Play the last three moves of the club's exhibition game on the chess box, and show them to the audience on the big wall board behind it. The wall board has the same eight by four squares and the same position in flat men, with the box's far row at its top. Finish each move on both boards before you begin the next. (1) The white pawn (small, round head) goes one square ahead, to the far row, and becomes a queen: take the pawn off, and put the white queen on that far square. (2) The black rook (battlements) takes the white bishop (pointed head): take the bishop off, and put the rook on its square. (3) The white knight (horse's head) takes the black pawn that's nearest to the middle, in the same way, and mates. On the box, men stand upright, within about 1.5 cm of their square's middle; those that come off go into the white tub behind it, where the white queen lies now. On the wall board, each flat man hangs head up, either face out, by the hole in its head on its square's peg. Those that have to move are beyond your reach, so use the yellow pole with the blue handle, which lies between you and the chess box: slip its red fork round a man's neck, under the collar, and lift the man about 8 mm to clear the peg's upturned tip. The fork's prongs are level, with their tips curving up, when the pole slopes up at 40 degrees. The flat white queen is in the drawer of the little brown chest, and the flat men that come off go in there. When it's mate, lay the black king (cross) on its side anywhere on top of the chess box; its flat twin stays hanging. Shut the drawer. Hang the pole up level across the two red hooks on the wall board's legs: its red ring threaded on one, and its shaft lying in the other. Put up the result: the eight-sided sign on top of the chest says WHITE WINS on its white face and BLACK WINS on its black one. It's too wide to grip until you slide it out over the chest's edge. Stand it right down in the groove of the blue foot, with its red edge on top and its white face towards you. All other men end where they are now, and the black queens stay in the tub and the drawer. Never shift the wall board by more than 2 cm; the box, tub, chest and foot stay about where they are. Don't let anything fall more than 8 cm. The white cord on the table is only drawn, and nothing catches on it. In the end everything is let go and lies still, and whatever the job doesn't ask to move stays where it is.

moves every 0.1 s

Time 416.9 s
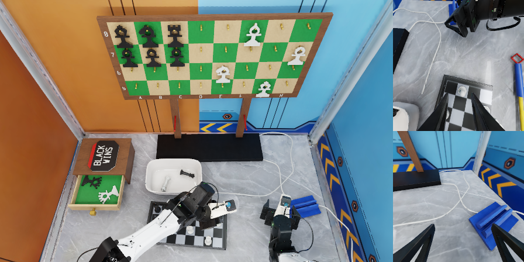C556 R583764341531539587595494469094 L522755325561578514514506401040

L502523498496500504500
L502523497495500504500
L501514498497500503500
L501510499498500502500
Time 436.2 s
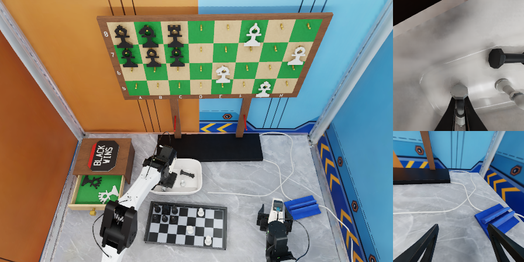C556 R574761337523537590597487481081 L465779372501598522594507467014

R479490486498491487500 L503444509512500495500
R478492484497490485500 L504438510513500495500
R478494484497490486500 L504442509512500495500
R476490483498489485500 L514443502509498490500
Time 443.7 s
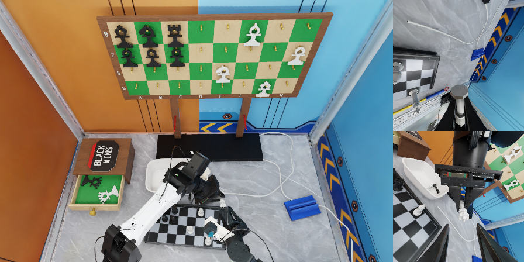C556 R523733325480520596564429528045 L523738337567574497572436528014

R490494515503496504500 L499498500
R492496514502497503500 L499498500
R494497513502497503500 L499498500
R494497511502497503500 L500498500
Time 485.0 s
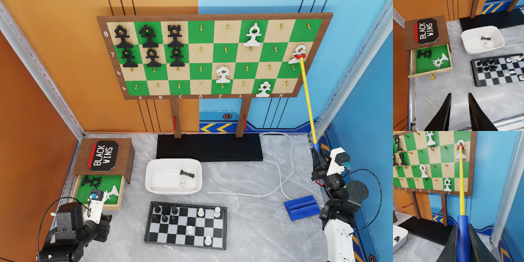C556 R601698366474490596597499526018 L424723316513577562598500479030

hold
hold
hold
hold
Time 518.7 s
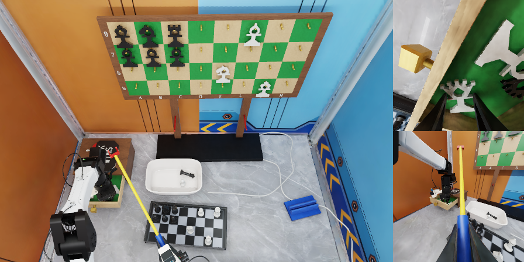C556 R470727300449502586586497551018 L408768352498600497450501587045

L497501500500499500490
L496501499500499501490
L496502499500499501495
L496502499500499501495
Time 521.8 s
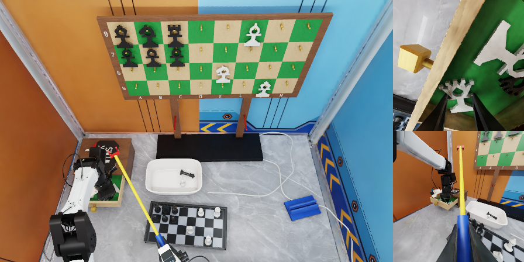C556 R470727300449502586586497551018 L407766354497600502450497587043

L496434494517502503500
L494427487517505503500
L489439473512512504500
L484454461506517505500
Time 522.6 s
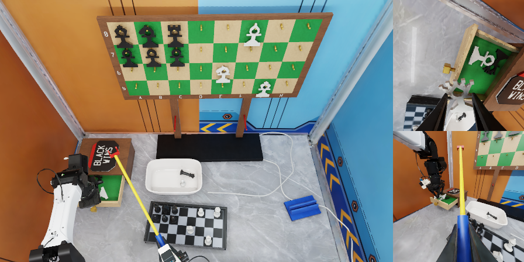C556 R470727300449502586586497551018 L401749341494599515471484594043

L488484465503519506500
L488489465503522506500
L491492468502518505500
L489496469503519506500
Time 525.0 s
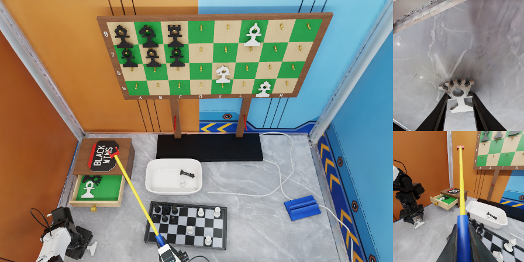C556 R470727300449502586586497551018 L389783304496600502534499594043

L504499496
L503498496499501499500
L503498496
L503498496
L503498496
L503498495
L503498495
L503498495
L503498496
L503498496
L503498496
L503498496
L503499495
L503499495
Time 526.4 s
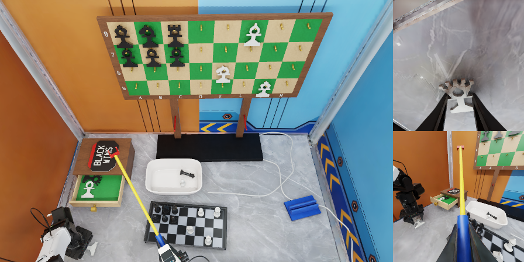C556 R470727300449502586586497551018 L389783304496600502534499594043

L503499496
L503499496499500499523
L503499496499500499523
L503499495499500499515
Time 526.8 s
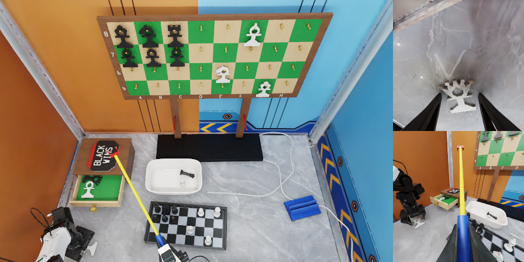C556 R470727300449502586586497551018 L389783304496600502535499594065

L503498496
L503499495
L503499495
L501490498502500501500
L500482501506500503500
L499470502510500505500
L498460505514500507500
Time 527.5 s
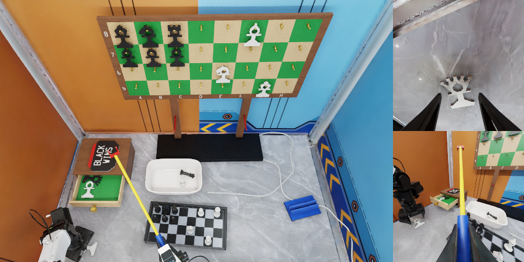C556 R470727300449502586586497551018 L389779305494600507535496594065

L492450514518500510500
L488447520520500511500
L480466520512500507511
L474481519506500504511
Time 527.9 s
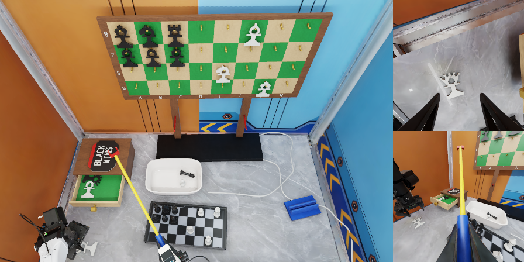C556 R470727300449502586586497551018 L386768309486597520536486592073

L472495516500500501506
L479499512
L488499509500501500500
L493498508501501501500
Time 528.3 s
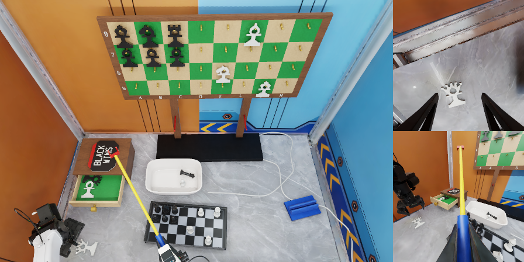C556 R470727300449502586586497551018 L381771310488598515535490593076

L495498507501500500500
L495499507
L496497506502500501500
L496495504502500501500
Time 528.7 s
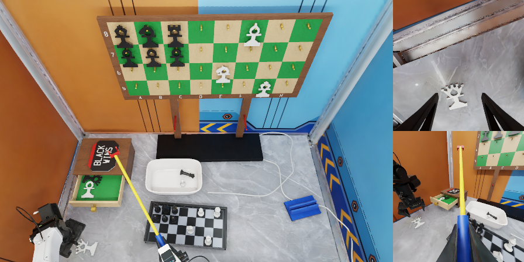C556 R470727300449502586586497551018 L381774309490599512535493593076

L497496502
L498496502
L498496502
L498496502
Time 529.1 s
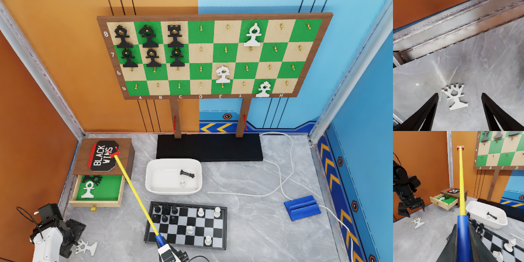C556 R470727300449502586586497551018 L382774309490599511536493593076

L497495503
L497494503
L497494503
L498494503
L498494502
L498494502
L498494502
L498494503
L498494503
L498494502
L498494502
L502501502500499499500
L507507503498498497500
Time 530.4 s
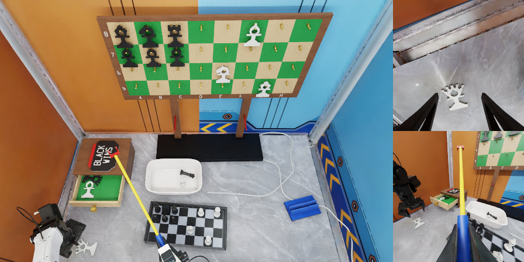C556 R470727300449502586586497551018 L382774309490599511535493593076

L508512501496498496500
L508516500495497495500
L506510500497497497500
L505508500497498497500
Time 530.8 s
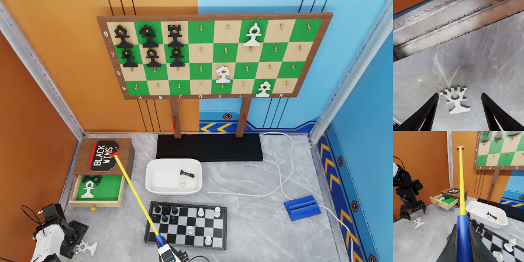C556 R470727300449502586586497551018 L383779308494600506534497594076

L504506500498498498500
L504508500497498498500
L504508500497498498500
L504508500497499498500
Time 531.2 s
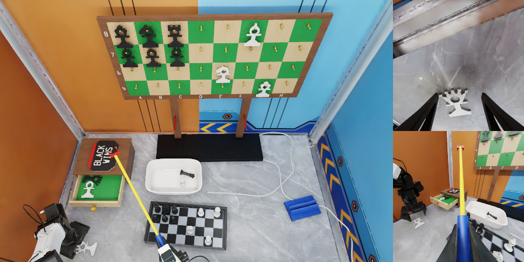C556 R470727300449502586586497551018 L384781308496600503534499594076

L503508499497499498500
L503506500
L502503501
L501501501500498499500
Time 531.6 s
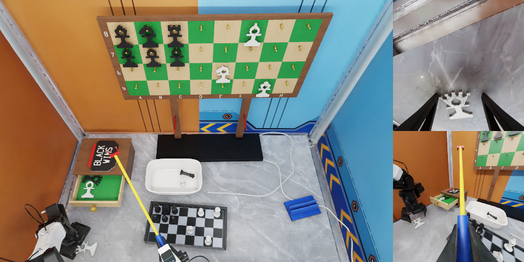C556 R470727300449502586586497551018 L384783307497600501534500594076

hold
hold
hold
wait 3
L501501501500499499495
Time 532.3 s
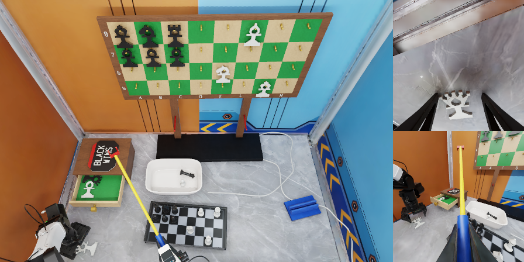C556 R470727300449502586586497551018 L384783307496600500532501595075

L501501501500500499495
L501501501500500499490
L501500502501500499490
L501500502501500499490
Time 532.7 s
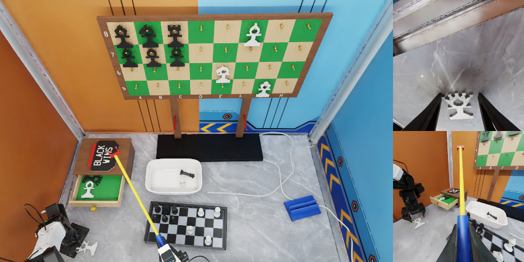C556 R470727300449502586586497551018 L384783307496600500532502595063

L501500502501500499490
L501500502501501499490
L501500502501501499490
L502501502501501499490
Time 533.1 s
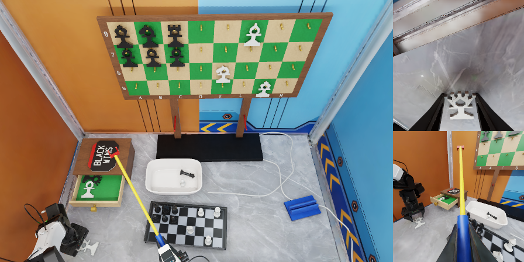C556 R470727300449502586586497551018 L384783307496600499532502595054

L502501502501501499495
L501500502501501499495
L501501502501501499495
L501501502501501499505
L501501502
L501500502
L502500502
L502500503
L502501502
L501501502
L501500502
L501500502
L501501502
L501501502
L502501502
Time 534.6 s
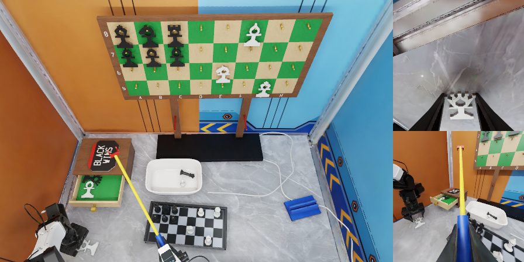C556 R470727300449502586586497551018 L384783307496600499532502595054

L502501502501501499514
L502501502501501499512
L501501501501501500508
L501501498
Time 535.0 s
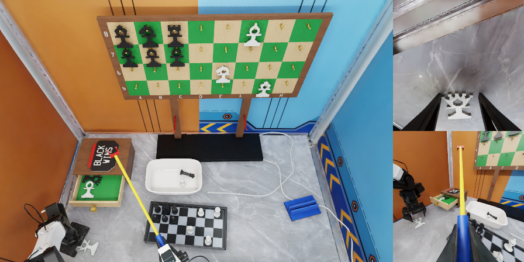C556 R470727300449502586586497551018 L384783308497600501532500595065

L501501498
L500501498
L502504494498498499500
L504507491497497499500
L505509489497496499500
L505510488497494499500
L504511487497492498500
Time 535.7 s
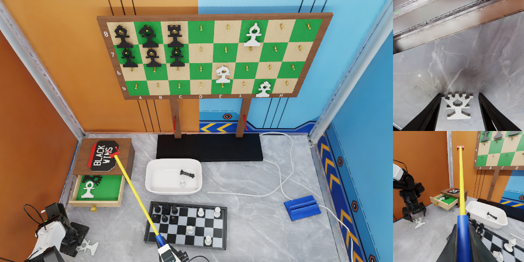C556 R470727300449502586586497551018 L384783308497600501528500596065

L504509489497494499500
L504508491497496499500
L503506493498498499500
L503505495
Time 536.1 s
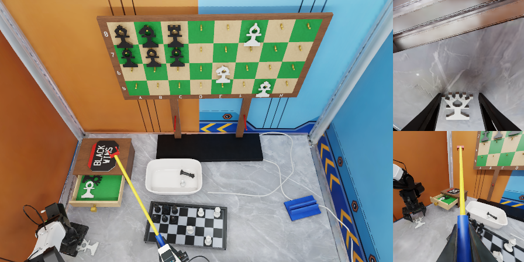C556 R470727300449502586586497551018 L383783308496600501525500597065

L503506495
L503505495
L503505495
L503505495
L503505495
L503506495
L503505495
L503505495
L503505495
L503505495
L503505495
L503505495
L503505496
L503505495498500499495
L503505496498500499495
L503505496499500499490
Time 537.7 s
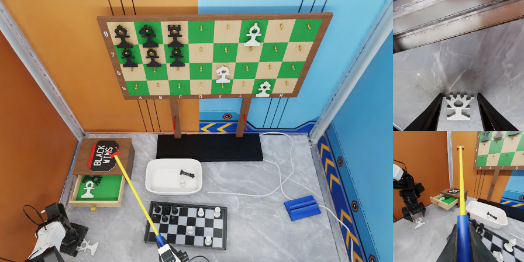C556 R470727300449502586586497551018 L383783307496600500524501597060

L503505497499500499490
L504505497500500498490
L504505498500500498490
L504505498500500498495
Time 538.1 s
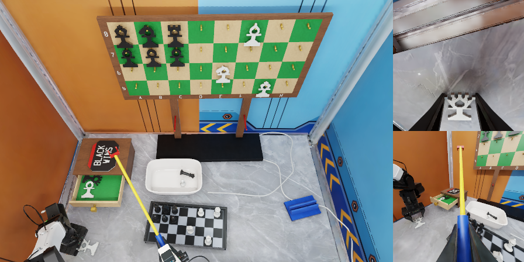C556 R470727300449502586586497551018 L383783307495600499524502597053

L504505499500500498495
L504505499500500498495
L504505499500500498505
L504505498
L504505498
L504505498
L504505498
L505505498
L504505499
L504505499
L504505498
L504505498
L504505499
L504505499
L502494501504500500500
L501484505508500503500
L498470509513500506500
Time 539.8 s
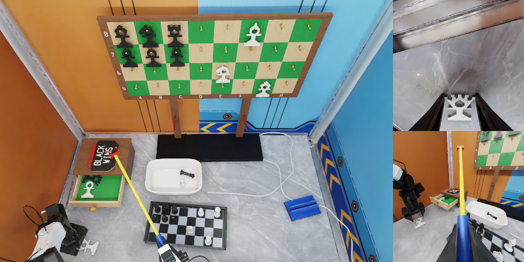C556 R470727300449502586586497551018 L384782308495600502524499597053

L495457513517500509500
L492443517518502513500
L494438518517504516500
L500437520514508518500
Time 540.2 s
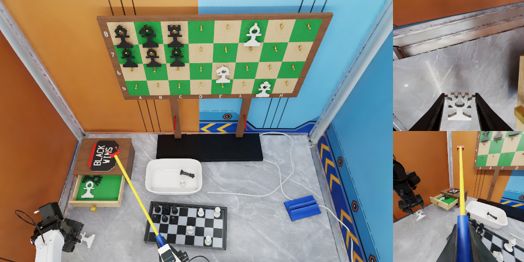C556 R470727300449502586586497551018 L383768312485597520527485595053

L505436523512511521500
L507437523510513522500
L507438520508513523500
L506437519508512524500
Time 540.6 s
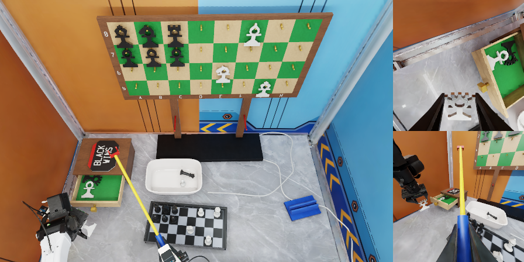C556 R470727300449502586586497551018 L388751321473590533544481588053

L506435519509512525500
L506432519510512525500
L505430519511511525500
L505425522513511526500
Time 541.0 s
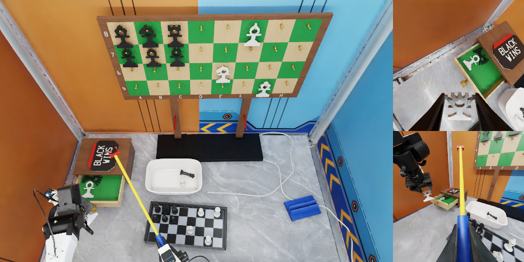C556 R470727300449502586586497551018 L393735329462580546559483579053

L506422524515510526500
L507420525515509526500
L507419526516508526500
L507417527517507526500
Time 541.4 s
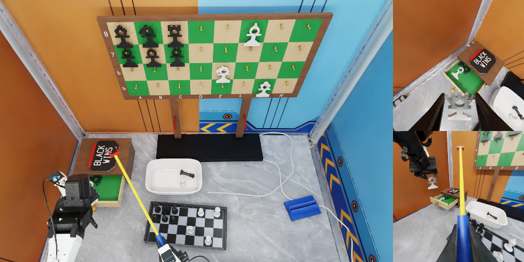C556 R470727300449502586586497551018 L398716338454565561572488568053

L507419527517506525500
L508418527517505524500
L509416526518504523500
L509414526519503521500
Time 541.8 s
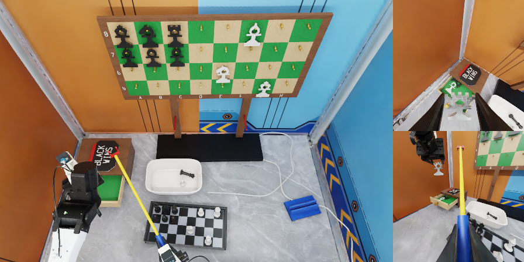C556 R470727300449502586586497551018 L404697348449547572580494560053

L510413524520502520500
L511414524520502518500
L513416523520501517500
L520434522517500514500
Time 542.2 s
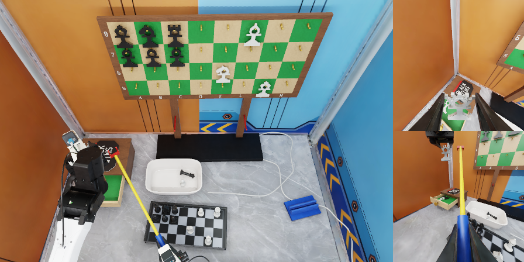C556 R470727300449502586586497551018 L410677358448528581584498555053

L525451520513499511500
L521467513510498507500
L521476511508497504500
L518480507508496502500
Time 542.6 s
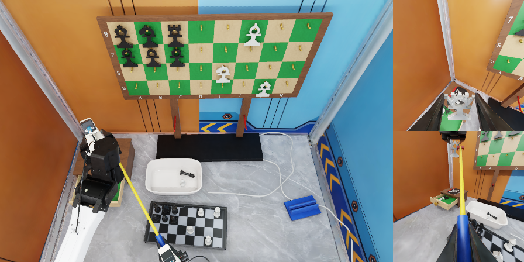C556 R470727300449502586586497551018 L420674366448521583585502553053

L518479505508496501500
L513486498507497501500
L507490492507496500500
L503492489507496500500
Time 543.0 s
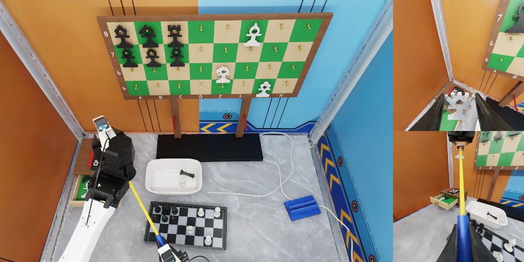C556 R470727300449502586586497551018 L426676368448521583585505553053

L500491488506497499500
L499484485507497499500
L497479482508497499500
L498479480508497499500
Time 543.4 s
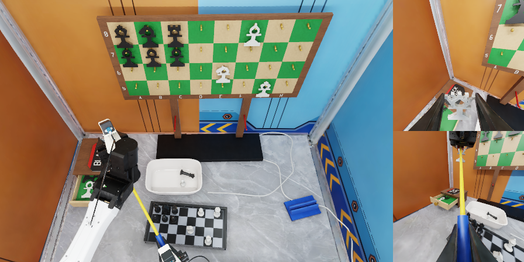C556 R470727300449502586586497551018 L428680368447522582585507553053

L498478479507497499500
L497476481508497498500
L496477486508498497500
L495479490508499497500
